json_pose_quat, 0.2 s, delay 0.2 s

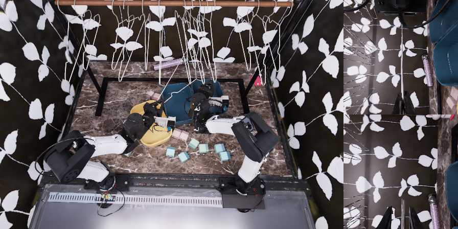R 415 -156 223, 91 -42 -1, -1 -1 -100, 24. L 314 64 218, 85 -52 0, -1 -3 -100, 4. Camera -170 9 961, 49 1 -87, 3 -100 0
{"right": {"position": [0.415, -0.156, 0.223], "rotation": [0.375, -0.383, 0.597, -0.596], "gripper": 0.024}, "left": {"position": [0.314, 0.064, 0.218], "rotation": [0.337, -0.354, 0.611, -0.623], "gripper": 0.004}}

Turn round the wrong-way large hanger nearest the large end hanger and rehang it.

{"right": {"position": [0.356, -0.130, 0.234], "rotation": [0.351, -0.441, 0.551, -0.615], "gripper": 0.025}, "left": {"position": [0.309, 0.083, 0.208], "rotation": [0.238, -0.475, 0.540, -0.653], "gripper": 0.000}}
